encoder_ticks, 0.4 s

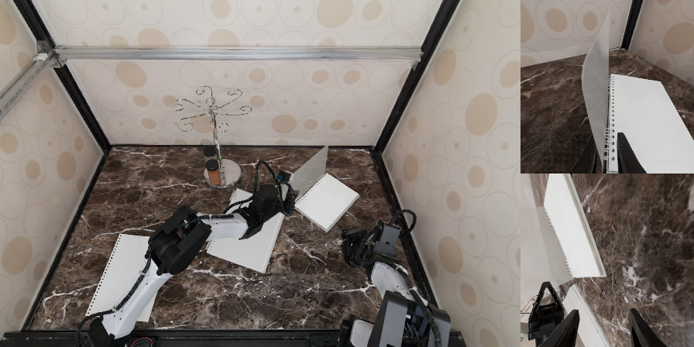R joints -21 69 24 -6 -28 62, 290 -333 64, 69 24 -68, -66 -18 -73, 49. L joints -48 144 98 30 -3 -10, 465 -192 73, 68 -68 -28, -66 -73 16, 21. Camera -124 -57 886, 64 -2 -77, -1 -100 1
1808,2832,2322,1981,1733,2751,49,1506,3687,3164,2392,2018,1932,21

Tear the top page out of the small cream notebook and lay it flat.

1829,2796,2305,1967,1806,2813,50,1507,3691,3151,2405,2027,1925,0
